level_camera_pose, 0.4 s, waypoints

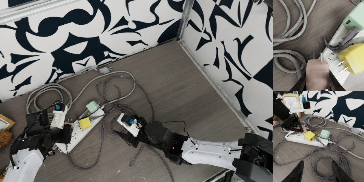R -70 658 203, -85 33 42, 44 0 90, 56. L -302 722 208, 5 88 48, 100 -1 -9, 38. Camera 776, -1 88 47, 100 1 0
R482664301415533542544500590056 L424681302505588548600499491038

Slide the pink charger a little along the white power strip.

R482664301415533542545500590057 L424681302506588547600499491050
